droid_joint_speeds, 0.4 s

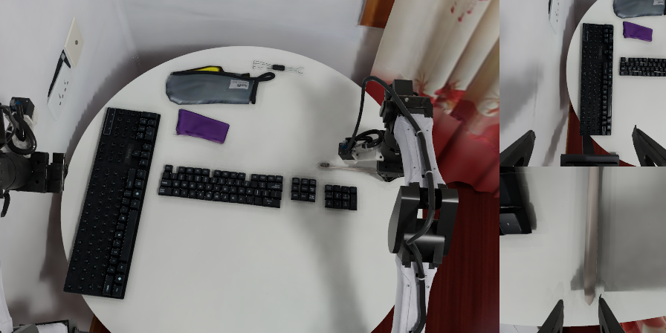R joints 3 144 126 -75 3 -87, 471 -297 26, -5 -5 -100, 100 0 -5, 30. L joints 13 77 98 -85 7 10, 271 356 317, 46 -2 -89, 2 -100 3, 92. Camera -128 -57 1291, 41 5 -91, 11 -99 0

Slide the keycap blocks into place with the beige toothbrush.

[-0.19, -0.34, -0.12, -0.19, -0.02, -0.19, 0.67, 0.00, 0.00, 0.00, 0.00, 0.00, 0.00, 0.00]
